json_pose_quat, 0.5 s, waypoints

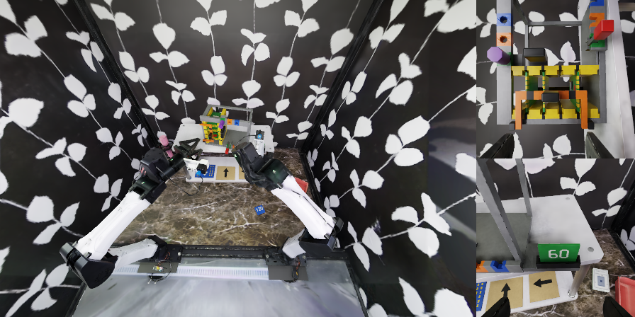R 315 -136 417, 89 -15 -43, -17 -99 0, 77. L 335 111 428, 81 -59 0, 0 0 -100, 59. Camera -125 -57 908, 64 0 -77, 2 -100 2
{"right": {"position": [0.315, -0.136, 0.417], "rotation": [0.045, 0.841, -0.074, 0.534], "gripper": 0.077}, "left": {"position": [0.335, 0.111, 0.428], "rotation": [0.322, -0.322, 0.629, -0.630], "gripper": 0.059}}

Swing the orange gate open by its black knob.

{"right": {"position": [0.316, -0.137, 0.418], "rotation": [0.046, 0.841, -0.075, 0.534], "gripper": 0.076}, "left": {"position": [0.391, 0.068, 0.432], "rotation": [0.330, -0.331, 0.622, -0.628], "gripper": 0.058}}
